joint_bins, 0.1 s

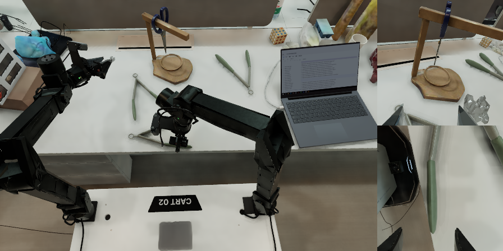R joints 50 103 85 -64 -2 -30, 227 -24 94, 4 13 -99, 98 -18 1, 46. L joints 4 88 61 11 41 -5, 464 229 244, 77 -60 -23, -54 -79 29, 46. Camera -138 -47 847, 48 -1 -88, -3 -100 0

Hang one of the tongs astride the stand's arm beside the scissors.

128 128 128 128 128 128 131 128 128 128 128 128 128 131
